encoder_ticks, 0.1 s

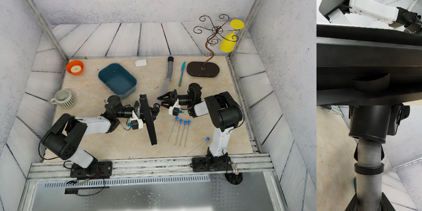R joints 16 108 38 63 -74 -71, 305 -50 147, 0 100 -3, 44 3 90, 31. L joints -34 90 31 57 62 58, 204 -15 202, -12 -99 -1, -54 7 -84, 36. Camera -171 -10 968, 48 -3 -88, -5 -100 1
2230,3278,2482,2761,1204,1241,31,1657,3068,2399,2701,2756,2709,36

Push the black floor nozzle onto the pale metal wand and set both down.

2232,3274,2483,2754,1197,1238,0,1661,3108,2398,2755,2742,2744,0
